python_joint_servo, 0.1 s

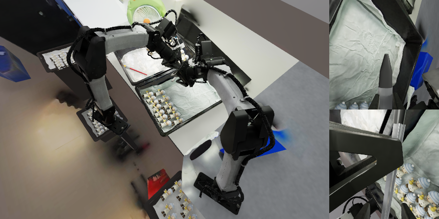R joints 42 119 106 -44 -33 49, 322 105 175, -3 71 -71, 5 -71 -71, 37. L joints -13 101 82 -41 38 -32, 391 113 177, 24 -68 -69, 4 -71 71, 15. Camera -84 -90 721, 38 24 -90, 54 -84 0
right.servo_j([0.738, 2.080, 1.853, -0.772, -0.568, 0.851])
right.gripper.move(0.037)
left.servo_j([-0.233, 1.770, 1.436, -0.722, 0.655, -0.552])
left.gripper.move(0.015)

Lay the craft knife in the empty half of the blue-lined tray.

right.servo_j([0.736, 2.104, 1.852, -0.760, -0.570, 0.873])
right.gripper.move(0.032)
left.servo_j([-0.231, 1.773, 1.435, -0.725, 0.657, -0.548])
left.gripper.move(0.000)
